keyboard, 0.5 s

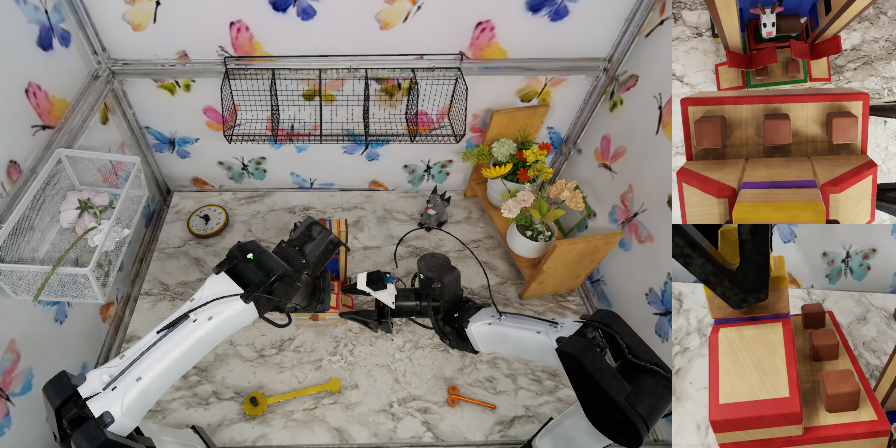R 20 691 388, -97 22 12, 10 -11 99, 50. L -48 631 369, 15 89 42, 99 -14 -7, 31. Camera 867, 0 76 65, 100 0 0

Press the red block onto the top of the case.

R> f1 w1 z35 L> a4 f1 w1 q1 j1 x16
